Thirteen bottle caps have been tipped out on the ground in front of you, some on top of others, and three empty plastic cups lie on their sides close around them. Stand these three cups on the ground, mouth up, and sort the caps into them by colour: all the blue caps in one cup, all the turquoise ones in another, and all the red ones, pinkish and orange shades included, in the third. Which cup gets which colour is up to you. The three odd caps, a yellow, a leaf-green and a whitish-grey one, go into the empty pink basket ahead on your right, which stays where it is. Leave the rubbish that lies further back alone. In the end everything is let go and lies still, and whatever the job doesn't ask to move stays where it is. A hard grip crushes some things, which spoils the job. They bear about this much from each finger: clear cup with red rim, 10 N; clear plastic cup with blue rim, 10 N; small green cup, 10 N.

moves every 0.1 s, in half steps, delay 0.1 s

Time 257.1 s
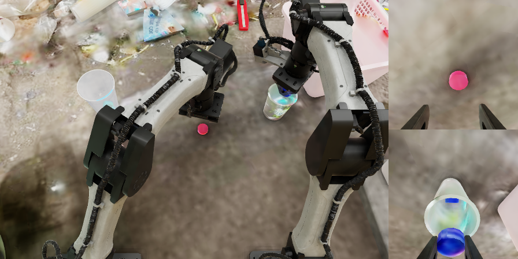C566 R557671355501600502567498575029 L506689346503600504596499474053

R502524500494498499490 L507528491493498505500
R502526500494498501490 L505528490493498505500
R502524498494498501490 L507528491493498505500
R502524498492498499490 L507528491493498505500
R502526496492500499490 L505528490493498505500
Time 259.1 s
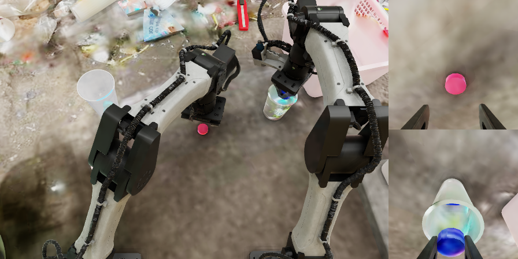C566 R557674355501600499566500575029 L507693345501600502597499474053

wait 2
R501510508 L503522506502498498500
R503520512506500501490 L509542511504498496500
R503530510 L509556509
R503534506502500500490 L509560507502500498500
R503520506 L508550505500500500500
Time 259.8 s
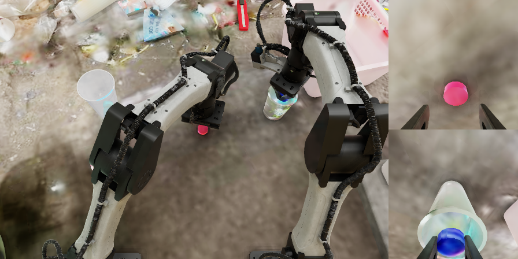C566 R557678355501600499566500575029 L507699345501600502597499475053

R503514506 L506540503
R502508502502500500490 L504522502
R502502500 L502510500
R504496502502500500514 L504502502500500500468
R504496500500500500508 L502502500500500500468
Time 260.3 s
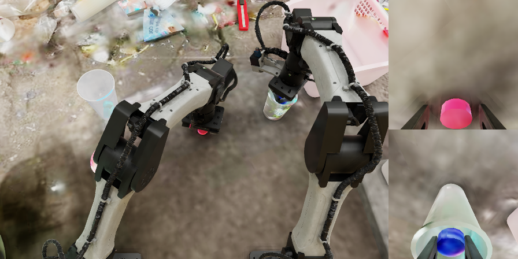C566 R557681355501600499566500575030 L507705345501600501597499475045

R502496500 L502502500500500500483
R502496500 L502502500500500500492
R502496500 L502502500500500500492
R502496500 L502502500500500500492
R504496500
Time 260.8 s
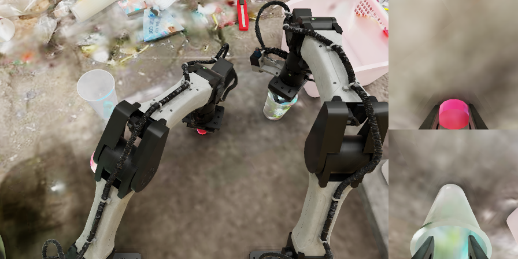C566 R557681355501600499566500575036 L508705345501600502597499475029

R501462488496502500500 L495470489496502504490
R502428474490506501500 L490440483491502505490
R500396480498528502500 L472398475493504505490
R500382482504548504500 L456364472498504502490
R501406470509578507505 L418360452500506500490
R500424460513598511505 L391352441504508496490
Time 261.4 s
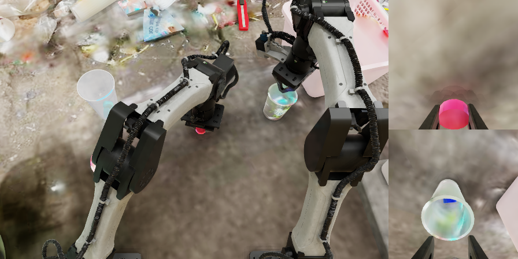C566 R557668357500600503574498567037 L506698342499600499597501474029

R497440443515602513508 L362366425502508498490
R496436441521600512505 L353386418498508502490
R496438453525586510505 L356406412496512504490
R495444465525576508500 L358412406494514503490
R496458478522558506500 L360412406494514503490
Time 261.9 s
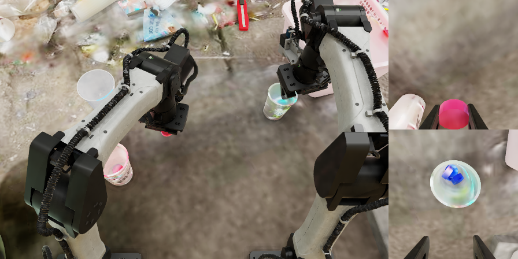C566 R558661346500600506598499519047 L482678331500600501597500474029

R496466484518544506500 L362408407496514502490
R495472491516526504500 L373422416500512502490
R494472495514514503500 L381438420500512502490
R494472499514506501500 L414484438500510502490
R494470499514504501500 L440522454500508502490
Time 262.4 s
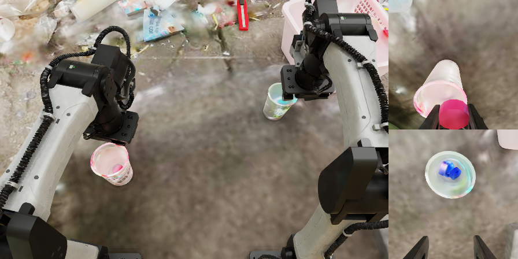C566 R558660343499600508600501500048 L457665320501600503597500475029

R494470499514504501500 L469538463498508502490
R494470497512504501500 L484532478502506500490
R494470497512504501500 L490506497508506499490
R494470497512504501500 L492490501512504499490
R494470497512504501500 L494480503512504499490
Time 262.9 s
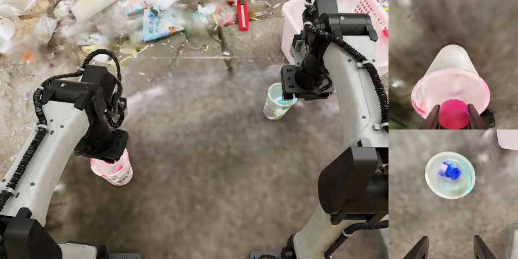C566 R558660344499600509600501499048 L452674313499600496596499474029

R494470497512504501500 L494480501510504499490
R494470497512504501500 L492480499510504499490
R494470497512502501500 L492480497510504499490
R496474498512502501500 L492480497510504499490
R498482500508502501500 L492480497510504499490
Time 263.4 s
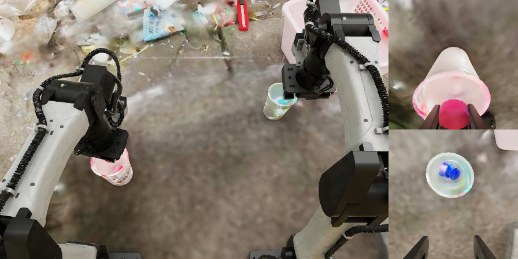C566 R558657343500599512600501498048 L452674314500600497596500473029

R498494502 L492480497508504499490
R498498502 L492482497508504499490
R498498504 L492482497508502499490
R498498502 L492482497508502499490
R498498502 L492482497508502499490
R498498502 L492482497508502499490
R498498504 L492482495508502499490
R498498502 L492482495508502499490
R498498502 L494484495508504499490
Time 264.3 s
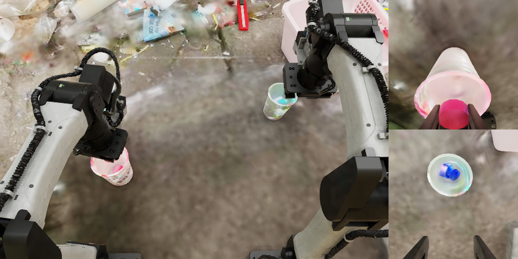C566 R558657343500599513600501497048 L451673314500600498596500473029

R498498502 L496488496506504501490
L496490498
R498498502 L496488498
L496488498
L496488498
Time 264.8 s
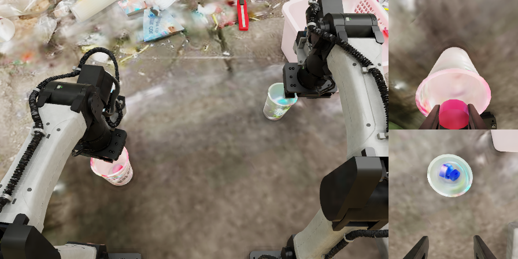C566 R558657343500599513600501497048 L451673313500600498596500473029

R498496502 L496488498
R498496500 L496488498
L496490498
L496494498
hold
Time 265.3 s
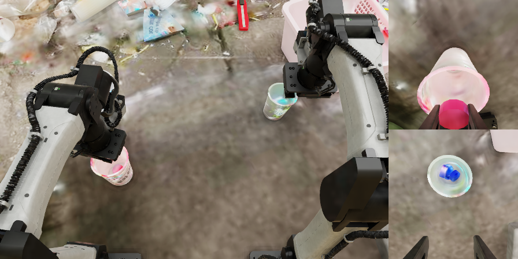C566 R558656343500599514600501497048 L451671313500600501596500472029

hold
hold
L500516502500500500490
L499534506504498498490
L499542506502498498490
L499538506
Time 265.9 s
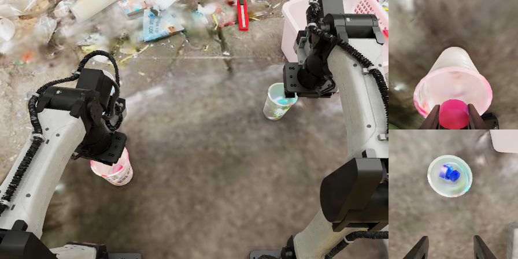C566 R558656343500599514600501497048 L451675312500600499596500472029

L501522510504500500490
L501514508
L501504508504500500514
L501502506502500500508
L504500504502500500505
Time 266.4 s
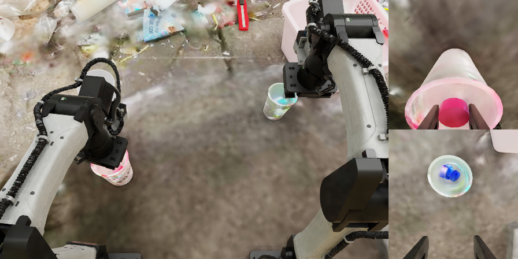C566 R558656343500599514600501497048 L451679312500600500596500472039

L504500504
L504500504
L502500504
L502500504
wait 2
L501468490496498500500
L498436478490498501500
L496398476496490500500
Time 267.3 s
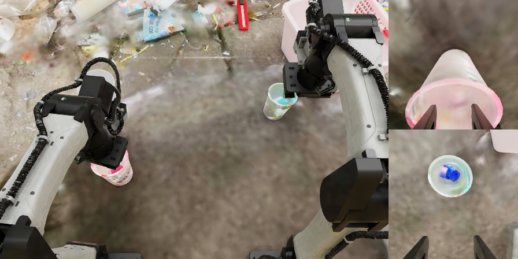C566 R558656343500599514600501497048 L451678312500600500596500472037

L496372474506484499500
L493396449515476495509
L491424427517470494509
L489460423513474495509
L491486429504478496505
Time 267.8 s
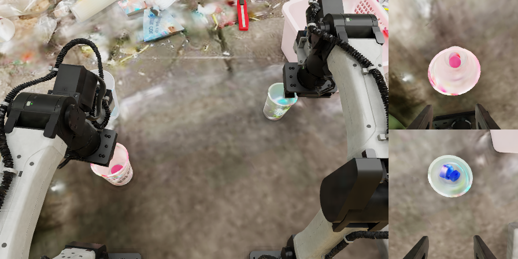C566 R558656343500599514600501497048 L450657307502598518598501481047

L492504453494484497500
L496508474490488499500
L497506486490492499500
L497506486490492499500
L497506486490494499500
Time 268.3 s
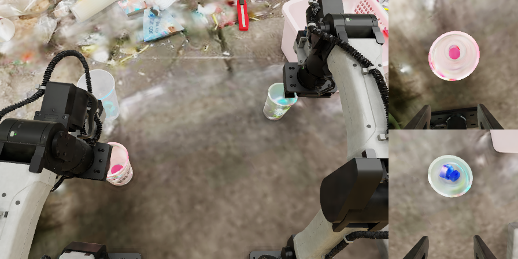C566 R558656343500599514600501497048 L449656303502598520599500485050

L497506486490494499500
L497506488490494501500
L497506488490494501500
L497506488490494499500
L499506488490494499500
L499506488490494499500
L499506488490494501500
L499506488490496501500
L499506488490496499500
L499506488490496499500
L499506488490496499500
L499506488490496501500
L499506488490496501500
L499506488490496501500
L499506488490496499500
L499506488490496499500
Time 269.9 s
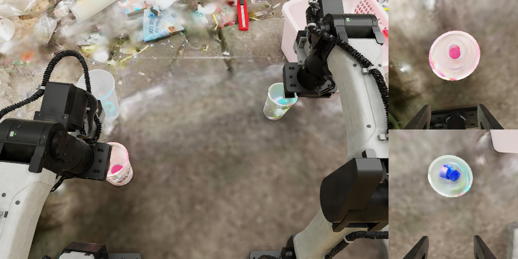C566 R558656343500599514600501497048 L449656303502598519599500486050

L499506490492496499500
L499506492492496499500
L499506492494496499500
L499506492494496499500
L499506492494496499500
L499504492494496499500
L499504492494496499500
L499504494494498499500
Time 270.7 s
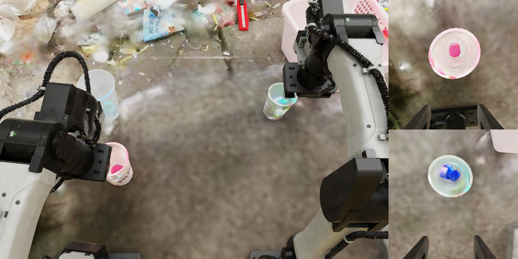C566 R557656343500599514600501497048 L449656302502598518599500487050

L499504494494498501500
L499504494
L499504494
L500504496
L500504496
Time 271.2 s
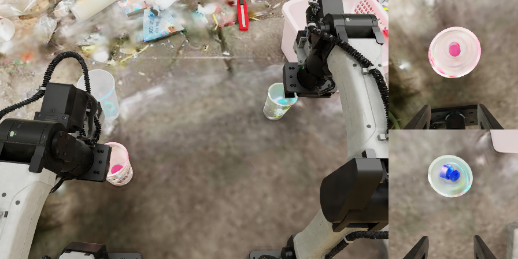C566 R557656343500599514600501497048 L449656302502598518599500487050

L500504496
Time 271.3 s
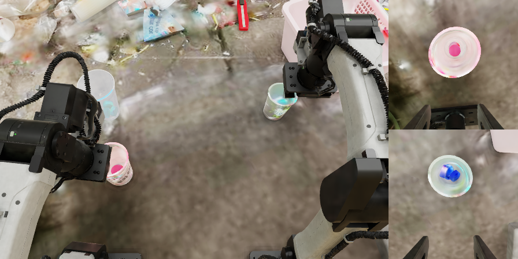C566 R557656343500599514600501497048 L449656302502598518599500487050

done
